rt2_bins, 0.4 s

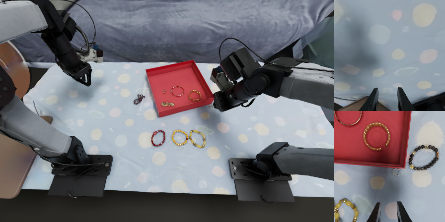R 219 -180 87, 29 14 -95, 40 -92 -1, 25. L 290 338 120, -3 0 -100, -57 -82 1, 30. Camera -80 9 548, 50 1 -87, 2 -100 0

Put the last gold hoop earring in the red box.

0 130 125 118 130 124 121 186 128 128 128 128 128 128 172
